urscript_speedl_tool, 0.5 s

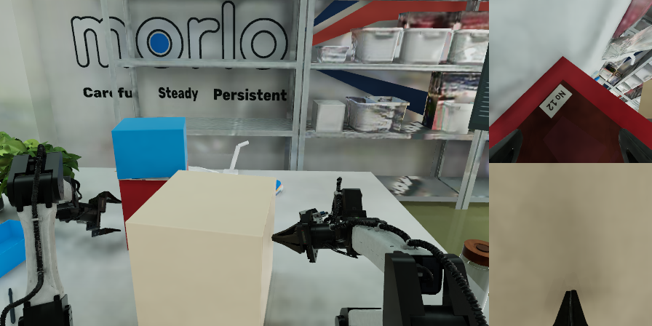R 83 435 684, -92 24 32, 24 97 -4, 0. L -424 552 991, 63 46 62, -9 -76 65, 93. Camera 638, 0 34 94, 100 -1 0

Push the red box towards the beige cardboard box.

speedl(in_tool([0.020, 0.010, -0.043, 0.00, 0.00, 0.01]), a=5) # right
rq_move(255) # right
speedl(in_tool([-0.028, -0.007, 0.012, 0.00, 0.00, 0.00]), a=5) # left
rq_move(0) # left
